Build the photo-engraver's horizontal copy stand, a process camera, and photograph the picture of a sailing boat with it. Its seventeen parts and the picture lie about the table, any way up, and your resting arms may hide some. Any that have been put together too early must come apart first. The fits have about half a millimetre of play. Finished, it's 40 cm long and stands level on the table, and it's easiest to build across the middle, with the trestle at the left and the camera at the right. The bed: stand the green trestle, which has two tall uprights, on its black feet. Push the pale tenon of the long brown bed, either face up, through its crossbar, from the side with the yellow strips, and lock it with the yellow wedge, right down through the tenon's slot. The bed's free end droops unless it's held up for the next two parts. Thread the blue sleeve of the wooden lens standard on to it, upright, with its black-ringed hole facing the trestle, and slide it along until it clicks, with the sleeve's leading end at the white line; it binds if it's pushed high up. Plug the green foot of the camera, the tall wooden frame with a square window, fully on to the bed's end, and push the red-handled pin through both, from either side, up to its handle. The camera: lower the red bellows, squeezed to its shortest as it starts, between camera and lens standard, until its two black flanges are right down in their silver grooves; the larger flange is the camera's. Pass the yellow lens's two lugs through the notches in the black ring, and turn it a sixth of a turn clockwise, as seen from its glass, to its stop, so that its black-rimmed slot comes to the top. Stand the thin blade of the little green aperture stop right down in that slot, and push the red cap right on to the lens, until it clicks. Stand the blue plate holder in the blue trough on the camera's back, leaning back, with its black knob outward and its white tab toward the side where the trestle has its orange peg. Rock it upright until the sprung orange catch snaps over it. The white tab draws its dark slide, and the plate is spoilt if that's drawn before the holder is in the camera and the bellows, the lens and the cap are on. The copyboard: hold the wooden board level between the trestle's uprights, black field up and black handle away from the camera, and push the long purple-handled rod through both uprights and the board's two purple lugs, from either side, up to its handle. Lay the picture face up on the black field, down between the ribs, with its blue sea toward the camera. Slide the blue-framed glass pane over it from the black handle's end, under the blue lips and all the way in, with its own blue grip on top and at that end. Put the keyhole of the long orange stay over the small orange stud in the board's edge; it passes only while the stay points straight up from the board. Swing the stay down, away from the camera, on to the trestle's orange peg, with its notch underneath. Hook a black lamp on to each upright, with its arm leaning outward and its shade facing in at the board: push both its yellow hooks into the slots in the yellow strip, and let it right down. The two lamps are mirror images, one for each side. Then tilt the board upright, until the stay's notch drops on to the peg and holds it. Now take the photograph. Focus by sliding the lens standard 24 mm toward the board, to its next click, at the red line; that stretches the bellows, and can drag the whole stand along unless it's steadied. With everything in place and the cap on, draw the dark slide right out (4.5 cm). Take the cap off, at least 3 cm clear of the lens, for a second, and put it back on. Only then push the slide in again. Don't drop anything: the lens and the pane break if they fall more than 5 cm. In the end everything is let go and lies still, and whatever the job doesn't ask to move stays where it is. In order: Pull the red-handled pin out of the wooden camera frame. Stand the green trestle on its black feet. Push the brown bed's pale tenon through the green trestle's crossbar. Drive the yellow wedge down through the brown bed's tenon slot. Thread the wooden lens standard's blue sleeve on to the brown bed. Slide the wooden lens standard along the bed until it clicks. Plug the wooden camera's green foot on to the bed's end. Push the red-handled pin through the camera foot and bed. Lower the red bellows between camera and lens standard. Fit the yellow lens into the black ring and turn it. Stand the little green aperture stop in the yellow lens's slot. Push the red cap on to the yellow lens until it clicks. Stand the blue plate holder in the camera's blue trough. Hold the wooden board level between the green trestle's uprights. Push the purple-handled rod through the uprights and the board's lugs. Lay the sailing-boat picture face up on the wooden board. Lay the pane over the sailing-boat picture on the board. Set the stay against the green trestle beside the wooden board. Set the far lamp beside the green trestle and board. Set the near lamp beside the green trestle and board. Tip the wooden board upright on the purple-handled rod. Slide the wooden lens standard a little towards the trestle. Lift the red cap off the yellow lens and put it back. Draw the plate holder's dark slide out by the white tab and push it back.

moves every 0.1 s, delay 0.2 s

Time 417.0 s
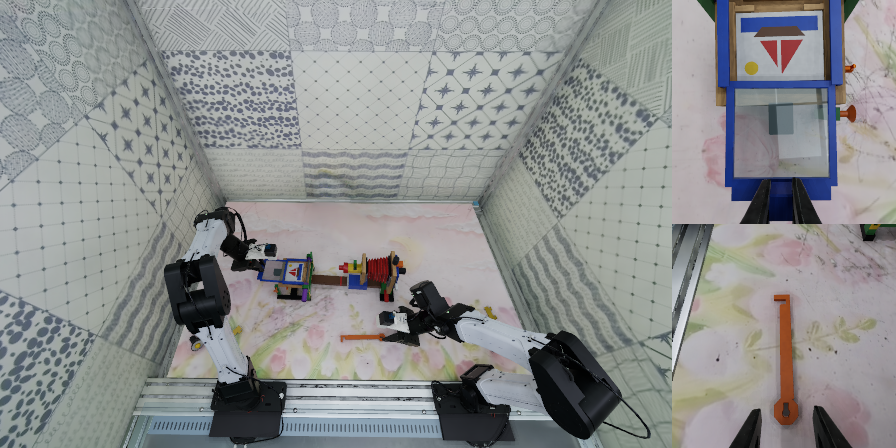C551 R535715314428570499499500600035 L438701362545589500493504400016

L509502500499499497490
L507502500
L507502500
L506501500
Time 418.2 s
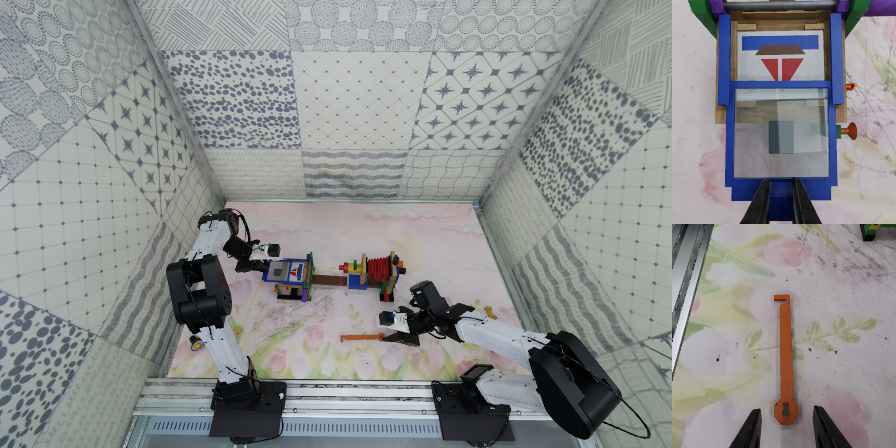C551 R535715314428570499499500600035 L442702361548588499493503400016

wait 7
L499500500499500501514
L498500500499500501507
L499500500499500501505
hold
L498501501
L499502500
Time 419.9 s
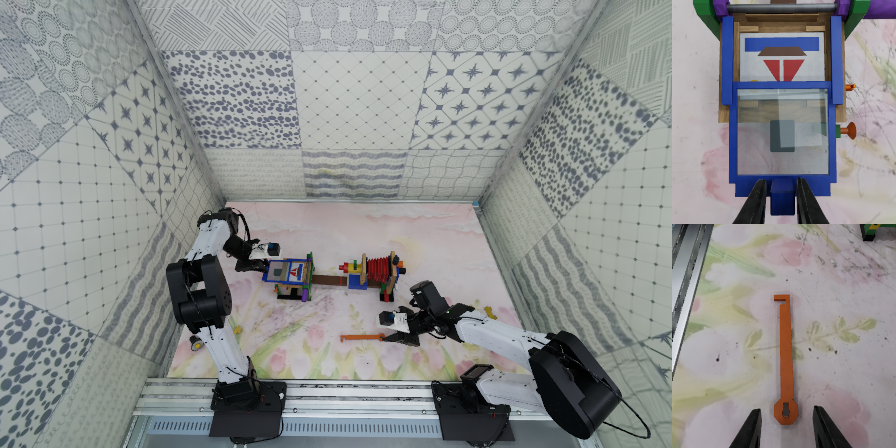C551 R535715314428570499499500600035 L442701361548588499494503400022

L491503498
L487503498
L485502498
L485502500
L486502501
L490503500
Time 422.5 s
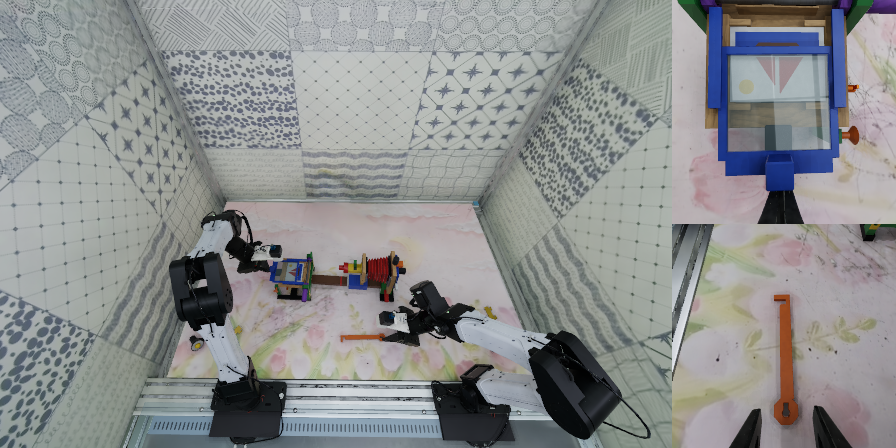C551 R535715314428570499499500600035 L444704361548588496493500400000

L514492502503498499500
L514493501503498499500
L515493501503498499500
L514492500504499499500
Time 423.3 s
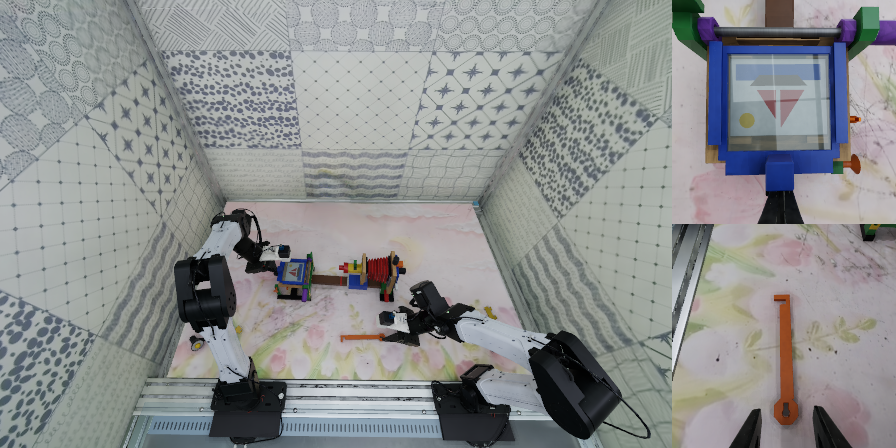C551 R535715314428570499499500600035 L449704361547588496493500400000

L506492501503499499500
L506492501503499499500
L506493500503499499500
L504495501503499499500
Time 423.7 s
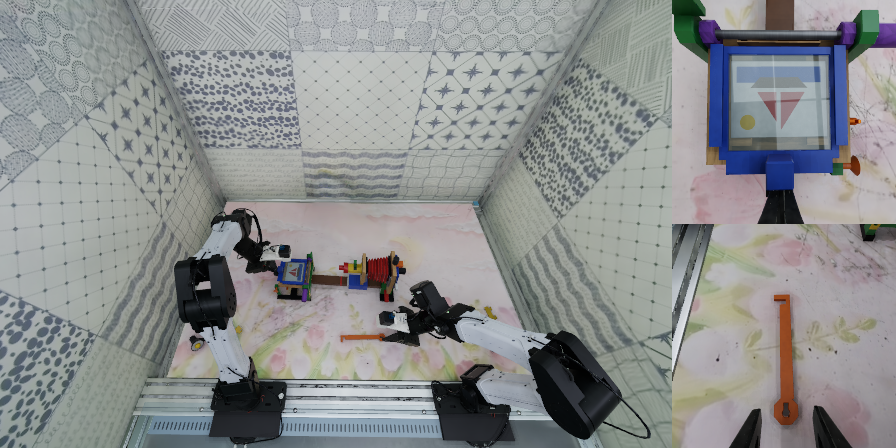C551 R535715314428570499499500600035 L449703361547588497493500400000

L503498501
L503499501
L502500500
L502500501
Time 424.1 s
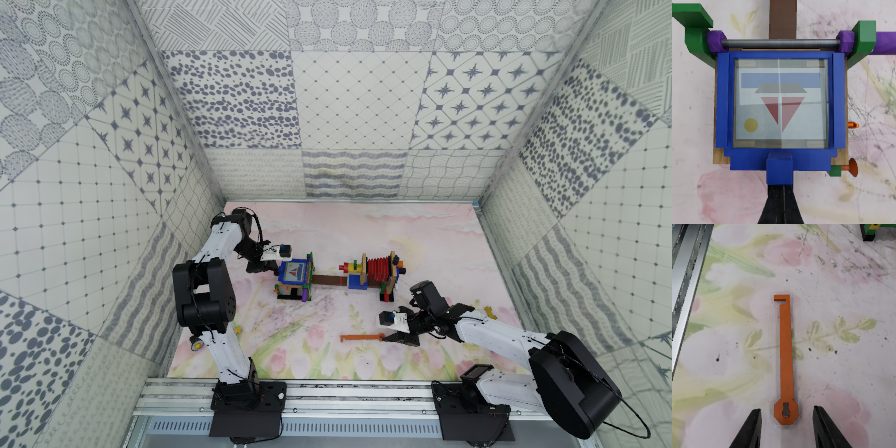C551 R535715314428570499499500600035 L450702361547588500494502400000

L502500500
L502499500
L502499500
L502499500
L502499500
L502499500
L502499500
L502499500
L502499500
L502499500
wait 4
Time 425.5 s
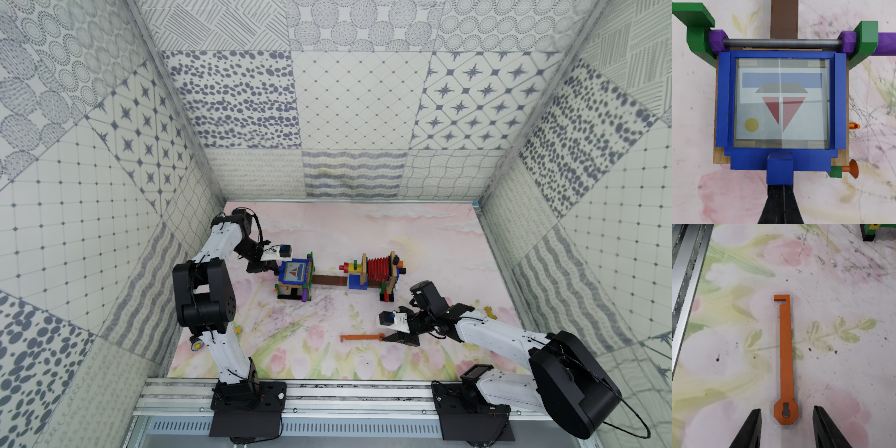C551 R535715314428570499499500600035 L450702361547588500494503400000

R491506504501502491500
R481513508502504483500
R473517509503503486500
R474519510503503493500
R484523506502504497500
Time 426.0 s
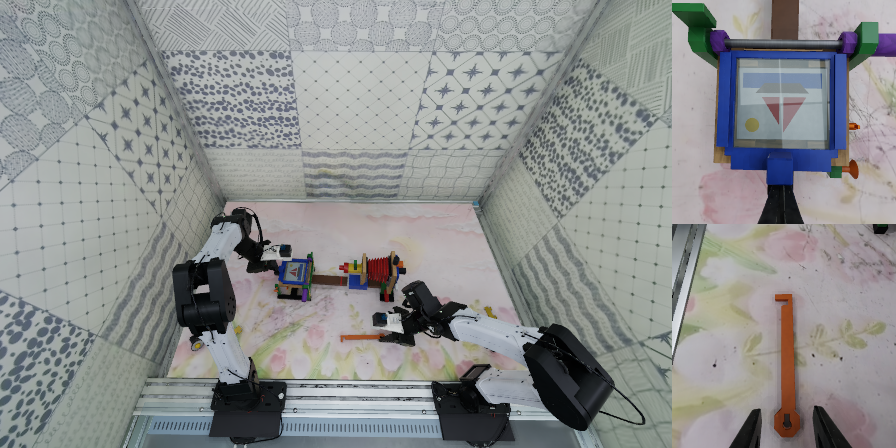C551 R529718314436576498496500600035 L450702361547588500494503400000

R487523502501502498500
R490515500
R495509500
R499504502
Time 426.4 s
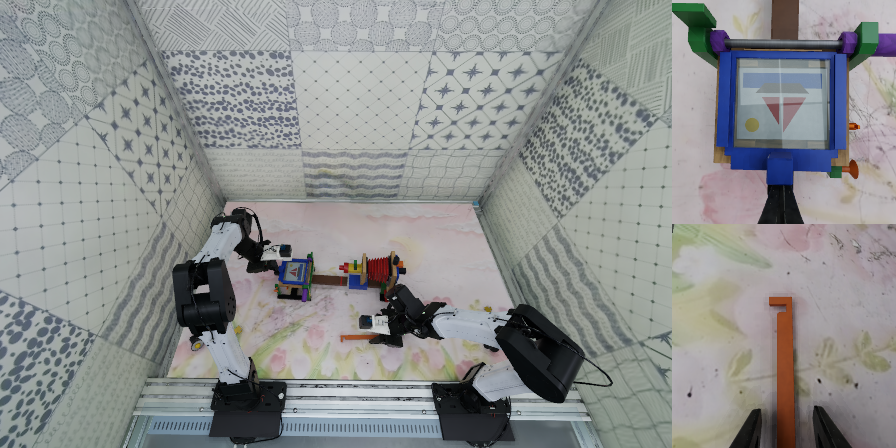C551 R525725314438579498497501600035 L450702361547588500494503400000

R500503501
R501504500
R502504499
R502503498
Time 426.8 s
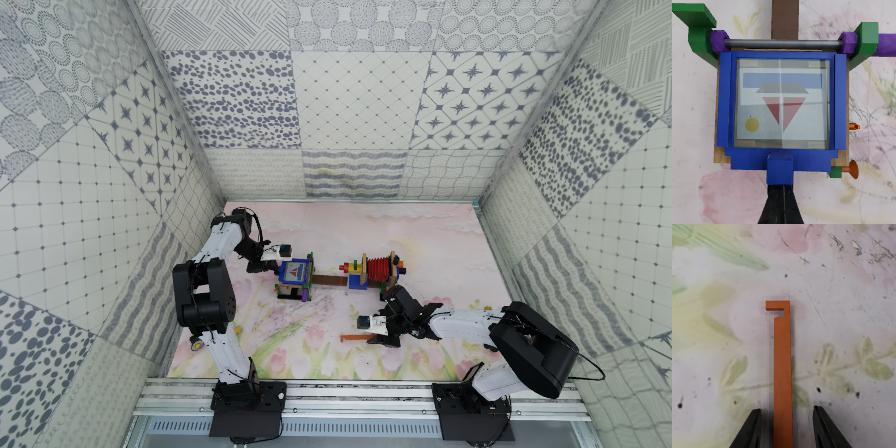C551 R525725315438578499498499600035 L450702361547588500494503400000

R501502499
hold
hold
R500500500500500500466
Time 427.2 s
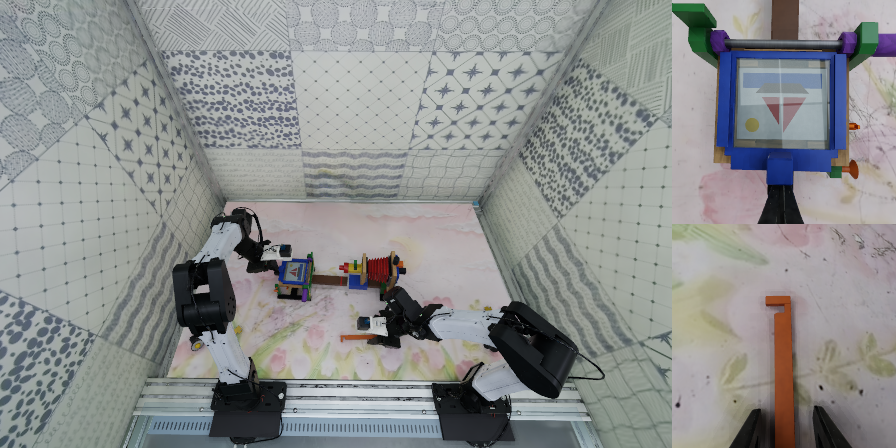C551 R525726315439579500499499600035 L450702361547588500494503400000

R500499500500500500466
R500499499500500500486
R500499499500500500490
R500499500500500500490
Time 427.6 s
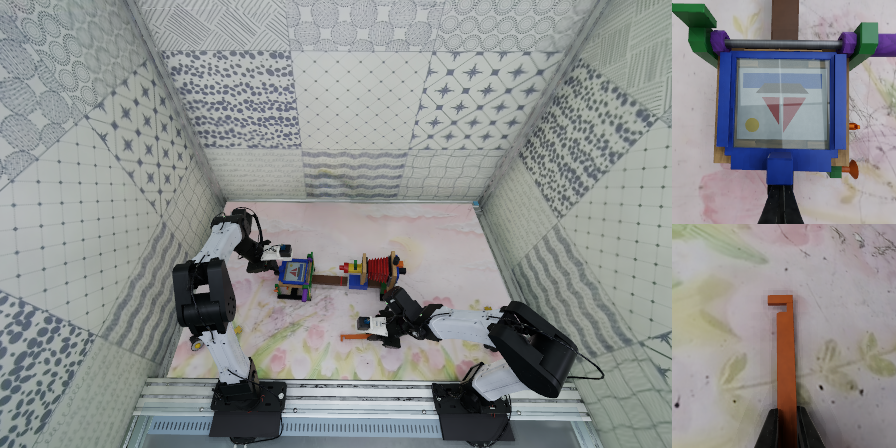C551 R525726315439579500499499600011 L450702361547588500494503400000

R500499500500500500490
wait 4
R500492501 L495494497497499500500
R500484502502500500490 L491487494495499500500
R488470518511499504490 L497468497494493497500
R474458534522498510490 L502454500494487495500
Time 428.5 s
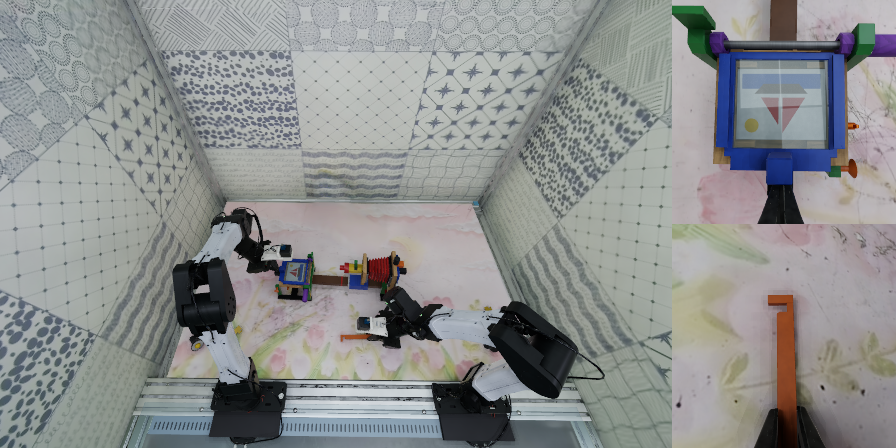C551 R526725314439580499499500600012 L451701360548588499494502400000

R463448546530498514490 L517446504493479492500
R460442550535498516490 L528442506492474490500
R459433552538499518490 L535440504490473489523
R458426553540500519490 L536440502488473488523
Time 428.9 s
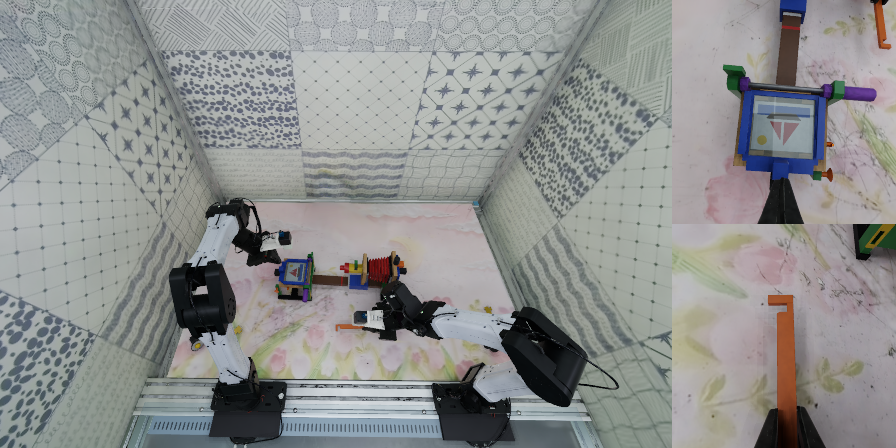C551 R519715323433573514498480598012 L458685360558581501506496400000

R460419551541501521490 L532442499486473487516
R463414548542502522490 L531443496485474487500
R467411544542503523490 L530449490485478488500
R470409540542504524490 L530455487485481490500
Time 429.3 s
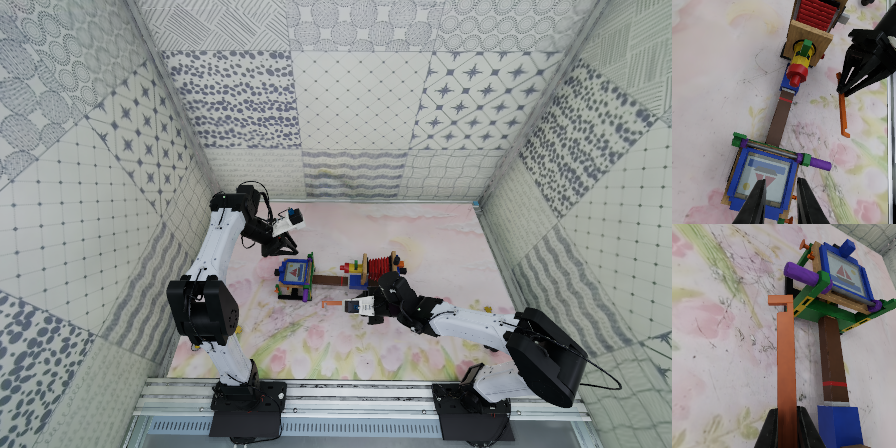C551 R508698336423554535503449586012 L473665357570571504524481405023

R475417533538505522490 L523482483486486496500
R480427526533505520490 L516507483487491502500
R487446518524504515490 L506521488490493505500
R491459514518503511490 L501525496494495506500
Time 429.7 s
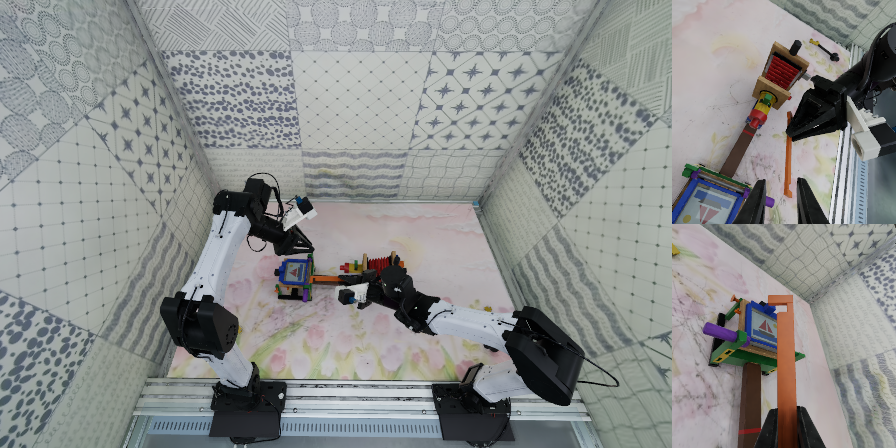C551 R501679345417526550516426565012 L485654347578563499529462412023

R494469511513502508490 L496518507499495506500
R495475508509502506490 L493510514504495506500
R496479507507502505490 L492506517506496505500
R496481506506501505490 L491506517507496505500
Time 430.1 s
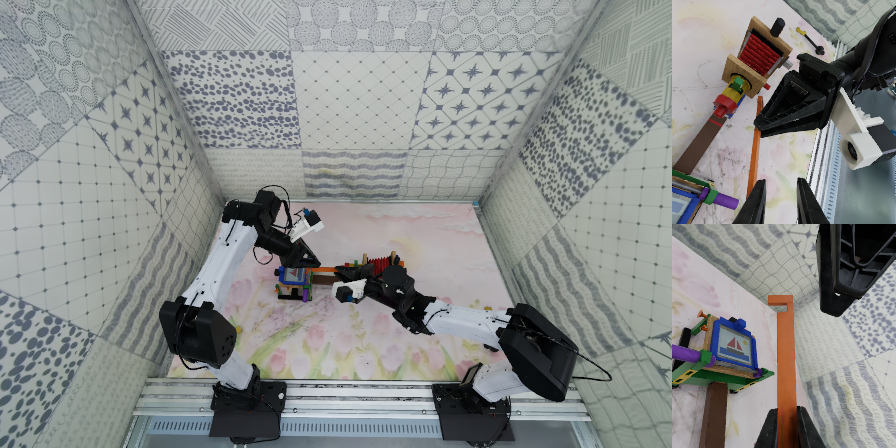C551 R499674346417516553521420557012 L487659341577564491530452418023

R496481506506501505490 L491506517507496505500
R496481506506501505490 L491506517507496505500
R497484505505501504490 L491506515506497505500
R498490503503501502490 L492506511505497505500
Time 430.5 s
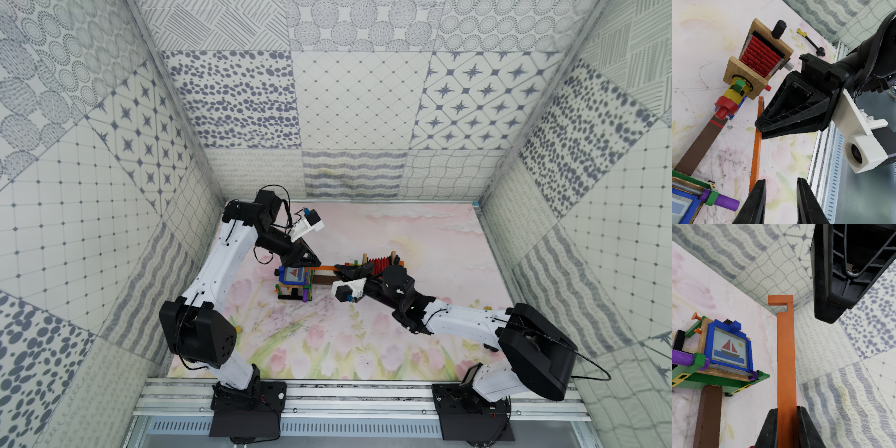C551 R499671347416513553523419555012 L487659342577564493531454417023

R500496501 L493505508503498504500
R500501500 L495504505502498503500
R500502500 L497502502
R500502500
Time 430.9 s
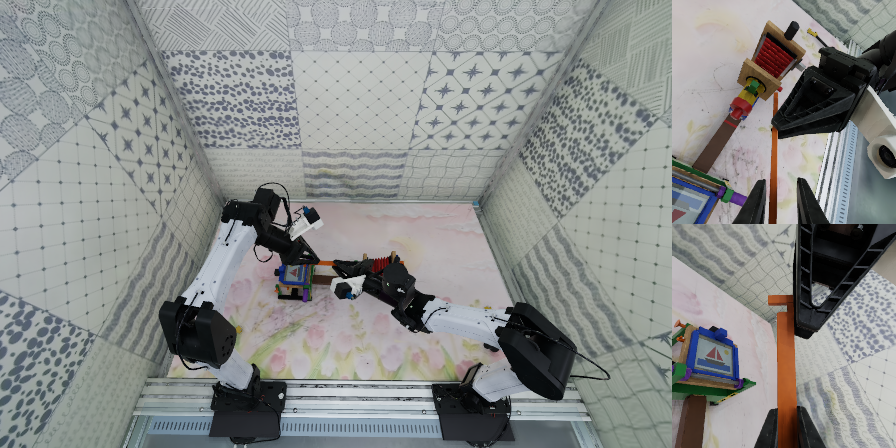C551 R498668348417509555525418552012 L486660345575567497534458416023

R500502500
R500502500
hold
hold
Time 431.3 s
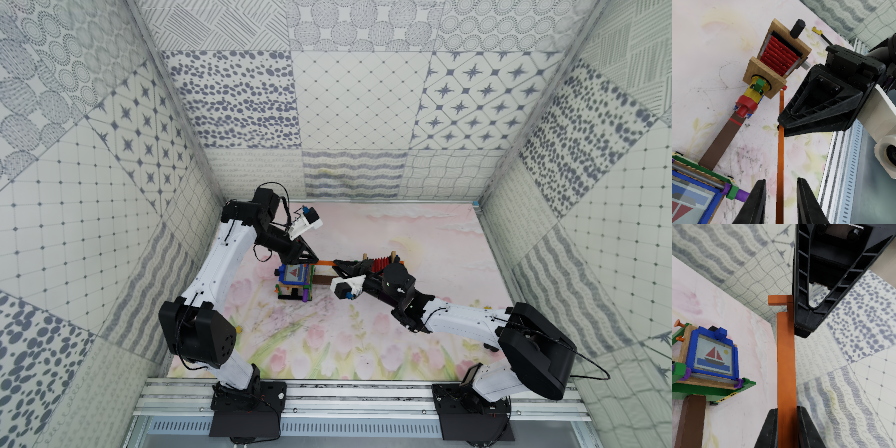C551 R498669348417510555525418552012 L485660345574567498535459416023

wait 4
L508505504
L515509508501499499500
L516509509
L517510507
L516509506
L515510504
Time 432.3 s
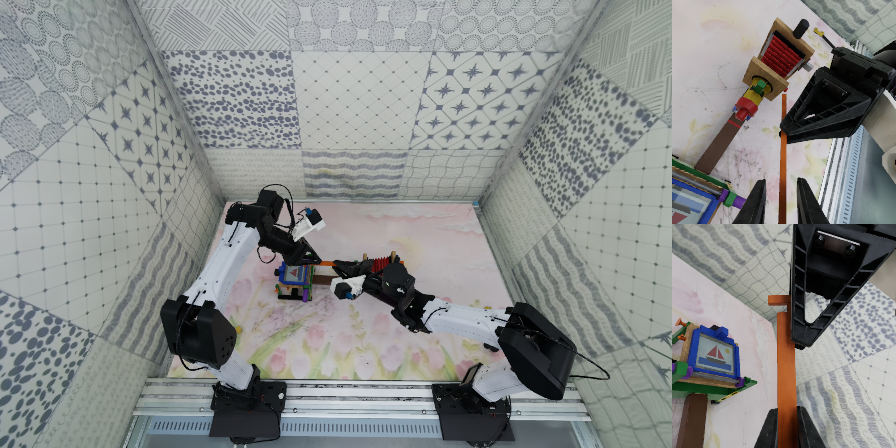C551 R498669348417510555524418552012 L488663347574567499536458417023

L512506504
L509504503
L508504501503501501500
L509505499502502501500
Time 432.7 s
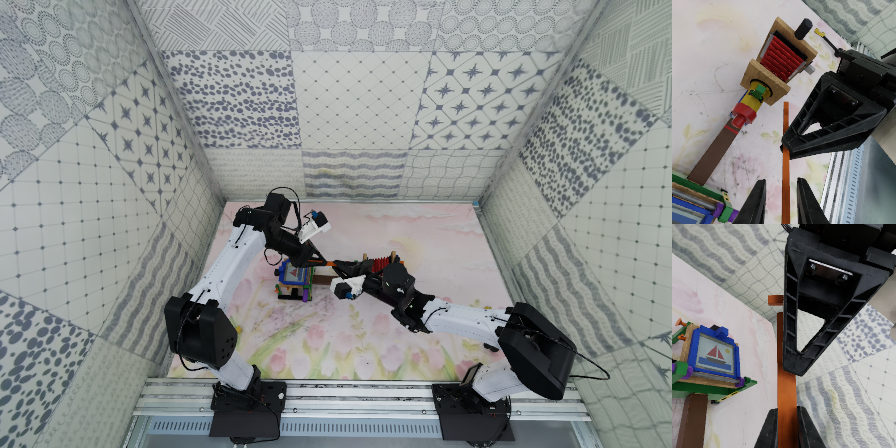C551 R498669348417510555524418552012 L491666347575567499536457417023

L509505499
L509506498501502501500
L507505499
L506502500
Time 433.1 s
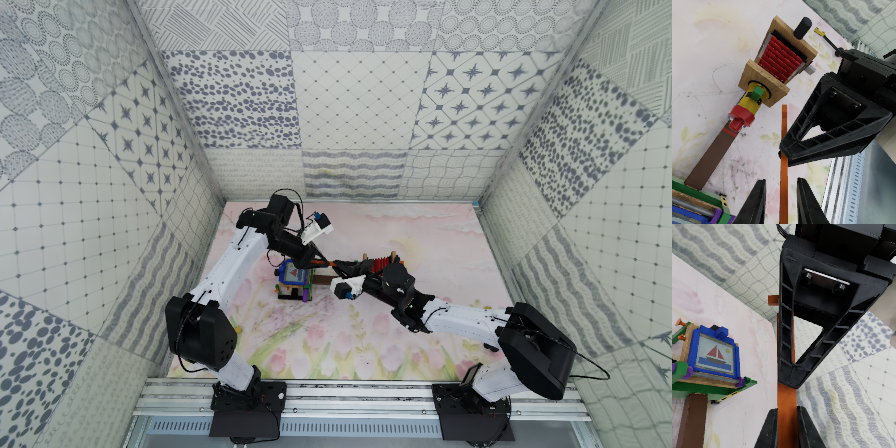C551 R498669348417510555524418552012 L493668346574567497536457417023

L504501501
L504501501
L504501501
L504500501
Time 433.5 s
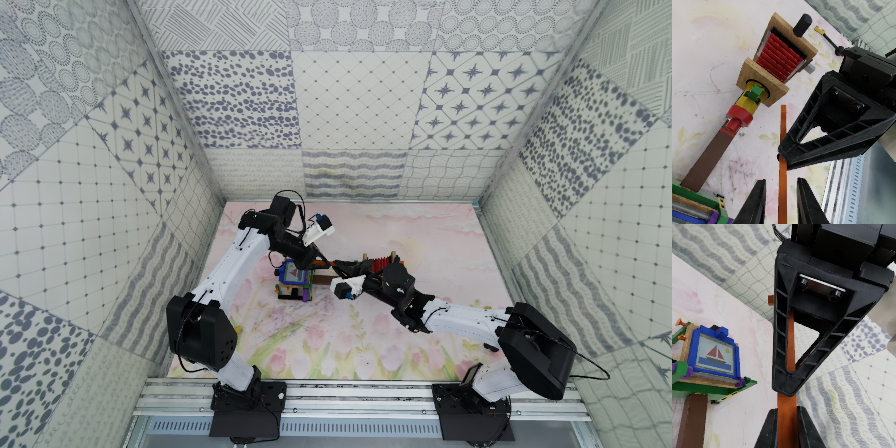C551 R498669348417510555524418552012 L493668346574567497536457417023

L503500500
hold
hold
L500500501500500500478
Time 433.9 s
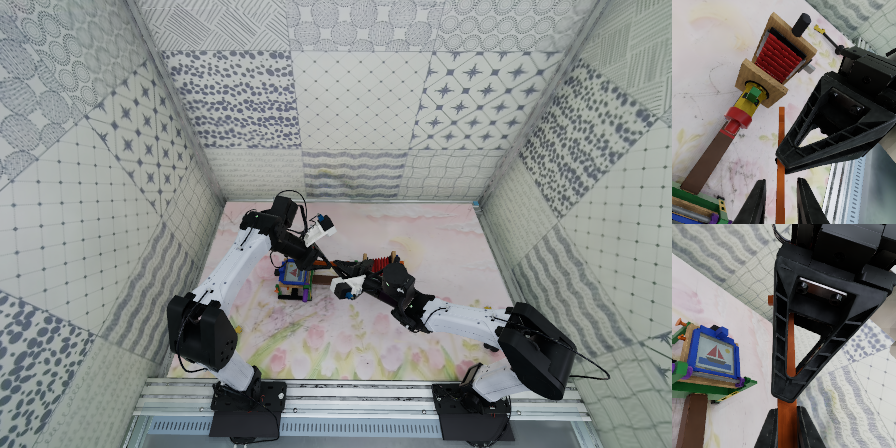C551 R498669348417510555524418552012 L494668346574567497535458416023

L500500500500500500478
L500500500500500500492
R499497499
R499497499
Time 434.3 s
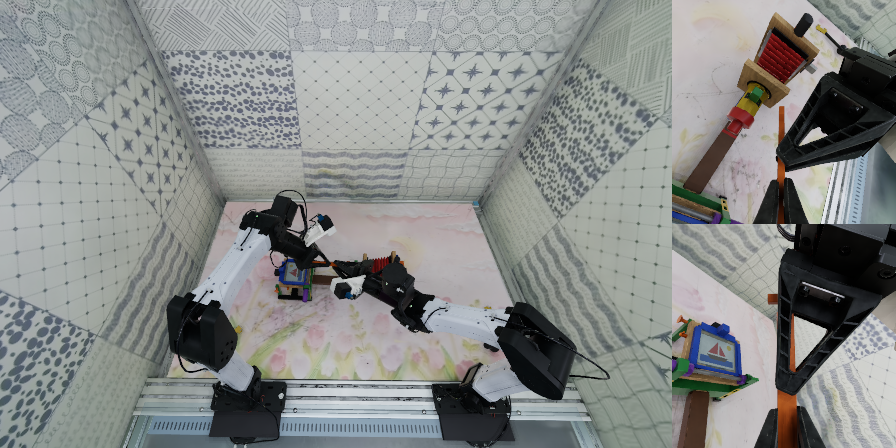C551 R499670348417511555524419553012 L494668346573568498536459416004

R499497499
R499497499
R499497499
R500497499
R500497499
R500497499
R500497499
R500497500
R500497499
R500497499
R500497499
R500497500
R500498500
R500497500
R500498500
R500498499
R500498500
R500498500
R500498499
R500498499
R500498500
R500498500
R499498500
R500498500
R499498500
R499498500
R500498500
R500498500 L499499500
R499498500
hold
R500498500
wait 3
R500498500501500501514
R500498500501500501514
R500499500501500501512
R501508501498501497500 L497501501
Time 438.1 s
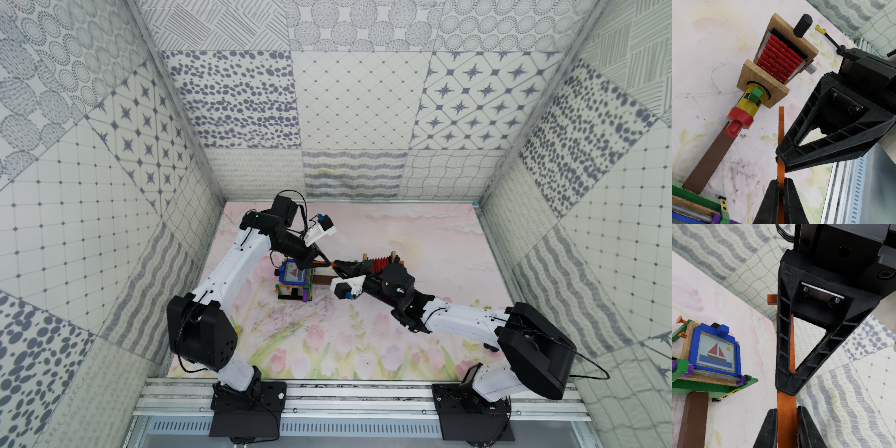C551 R498667348417507555526418551024 L495668346574567497535458416004

R502511502498501496500 L497502502
R502511502497501496500 L497502502
R510513498496502495500 L497502502
R518515494495503494500 L498503502
R528525487491507493500 L498503502
R535535482488511491500 L499502502
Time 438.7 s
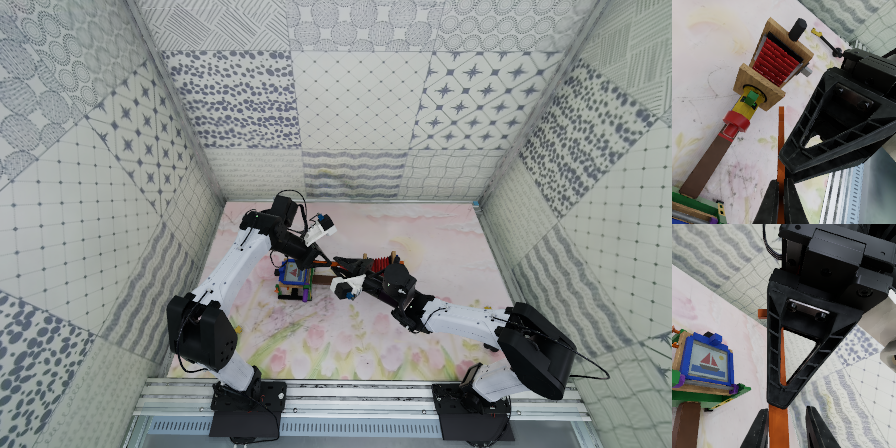C551 R499666347416506554527418551025 L495668346575567497534458416004

R528556480483517487500 L500501502
R518574479480521484500
R507581478484521481500 L500501501500500501497
R505582478488522479500 L499502502
